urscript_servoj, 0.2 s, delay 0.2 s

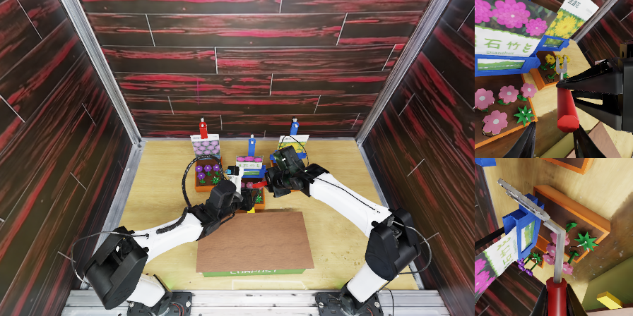R joints 32 97 79 -36 -7 102, 365 -50 175, 43 41 -81, -79 -26 -55, 18. L joints -43 84 45 15 2 -34, 324 3 184, 65 -64 -41, -40 -75 53, 40. Camera -116 53 914, 63 0 -78, 0 -100 0
servoj([0.5539, 1.6955, 1.3773, -0.6277, -0.1224, 1.7814]) # right
rq_move(206) # right
servoj([-0.7494, 1.4609, 0.7931, 0.2567, 0.0349, -0.6011]) # left
rq_move(147) # left

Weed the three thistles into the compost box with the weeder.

servoj([0.5539, 1.6955, 1.3757, -0.6274, -0.1223, 1.7814]) # right
rq_move(241) # right
servoj([-0.7500, 1.5290, 0.8595, 0.3005, 0.0408, -0.6136]) # left
rq_move(149) # left
